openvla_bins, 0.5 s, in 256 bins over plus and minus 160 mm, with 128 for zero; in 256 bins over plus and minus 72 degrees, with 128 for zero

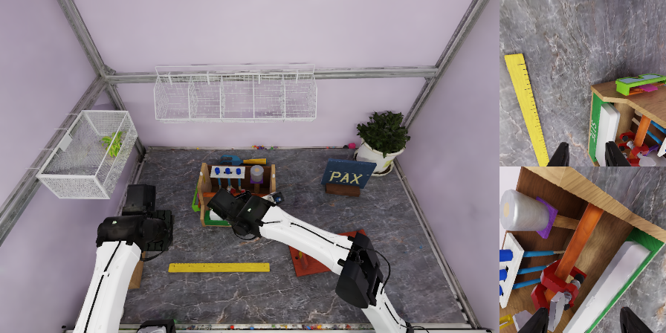R -5 129 818, 7 -7 100, 42 90 3, 58. L -232 184 735, 7 24 97, 0 -97 25, 27. Camera 872, -2 -64 -77

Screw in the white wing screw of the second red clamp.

176 153 112 108 135 124 166 160 117 136 131 129 131 78
